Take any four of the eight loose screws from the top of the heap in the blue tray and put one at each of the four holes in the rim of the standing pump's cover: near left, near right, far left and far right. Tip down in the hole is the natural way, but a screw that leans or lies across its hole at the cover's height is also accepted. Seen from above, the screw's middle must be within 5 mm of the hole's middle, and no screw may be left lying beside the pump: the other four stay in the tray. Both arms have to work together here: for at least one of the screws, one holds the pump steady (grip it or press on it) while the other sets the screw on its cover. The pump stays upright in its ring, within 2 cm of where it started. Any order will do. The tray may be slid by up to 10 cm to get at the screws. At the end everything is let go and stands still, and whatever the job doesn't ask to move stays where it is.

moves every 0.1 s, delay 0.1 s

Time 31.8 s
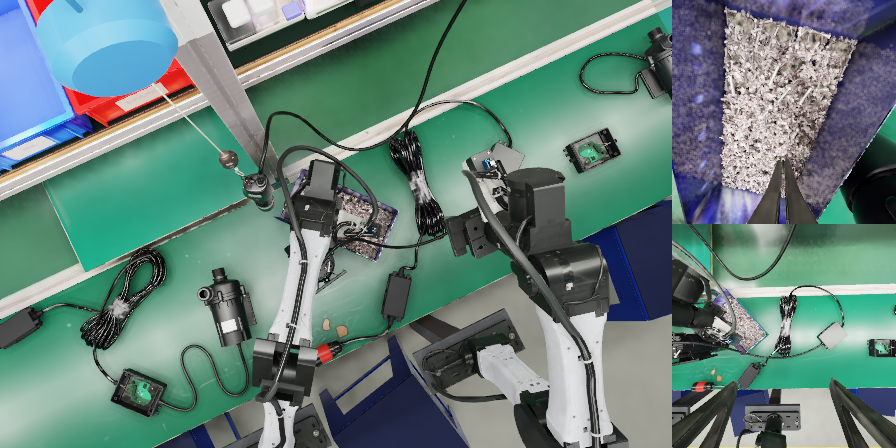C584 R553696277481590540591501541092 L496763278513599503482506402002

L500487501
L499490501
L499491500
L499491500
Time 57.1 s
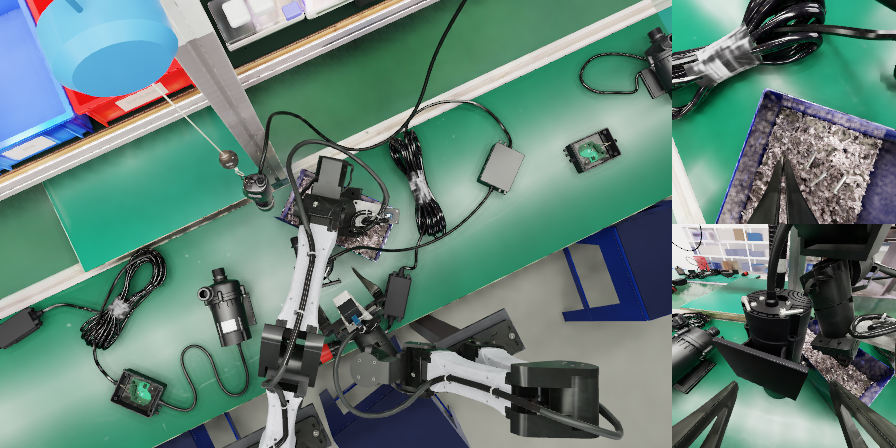C584 R497742246446529579582497557091 L517766283550586506493511401002

R499499497 L499474507506500498499
L500475508506500497499
L502477507506501496499
L503482505504501496499
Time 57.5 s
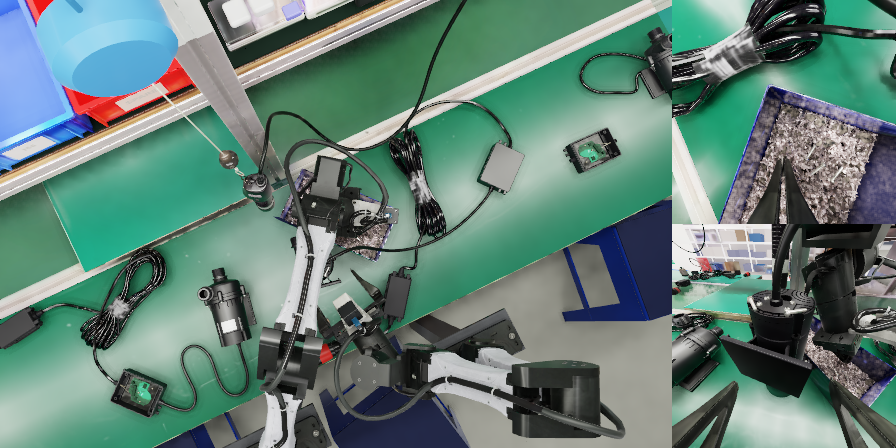C584 R497742245445529578582498558091 L515763284549587508493513401002

L504489503502501497499
L504496501
L503499500
L502501499
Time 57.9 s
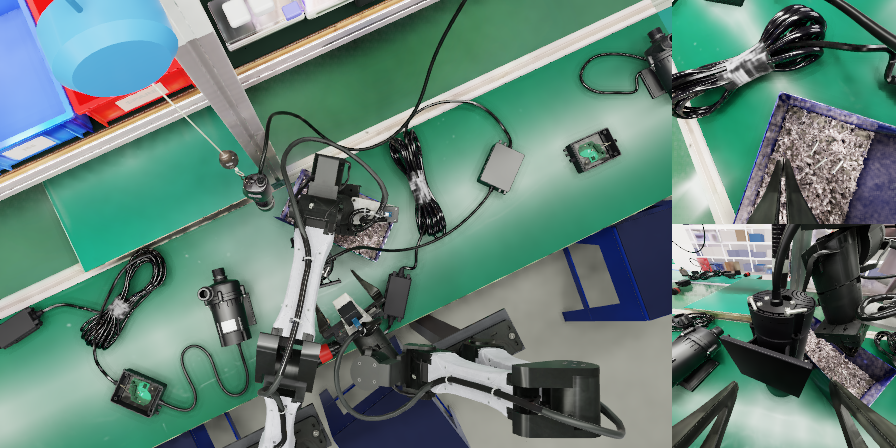C584 R497742245445529578582498558091 L516760285551585510493516402002

hold
hold
hold
hold
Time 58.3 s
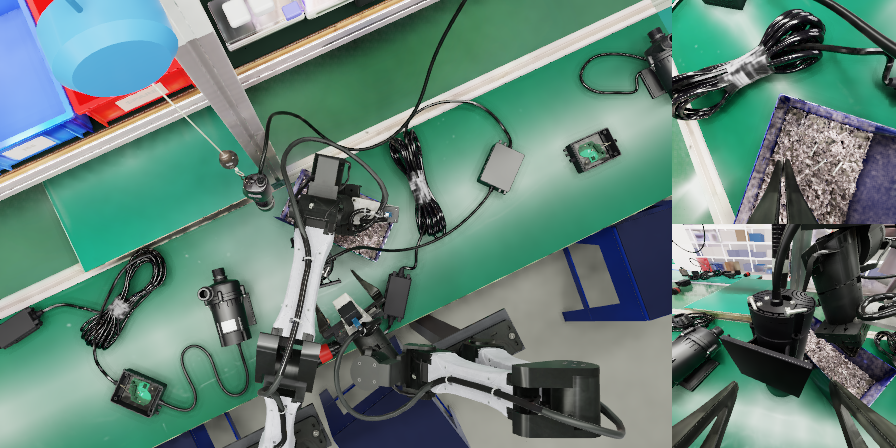C584 R497742245445529578582498558091 L516760285552585510493516402002

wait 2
R501500497
R503501493
R503501490
R504502489
R501503490
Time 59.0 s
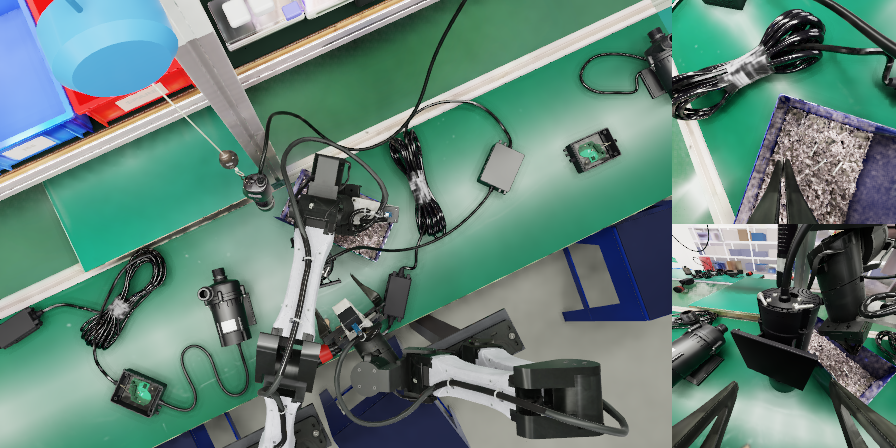C584 R497742242444529578581497559091 L516760285552585510493516402002

R498502490
R494502491
R489501492
R484498494
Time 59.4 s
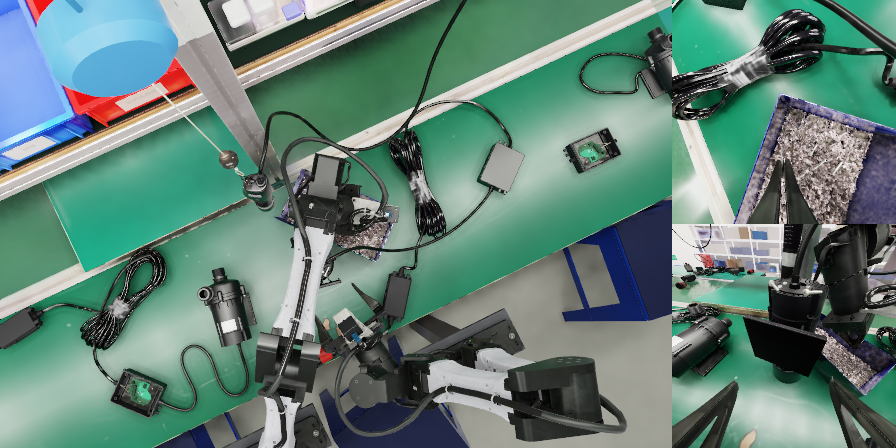C584 R497744238444530578581496559091 L516760285552585510493516402002

R482496495500502503500
R484497499
R485497501
R487496503
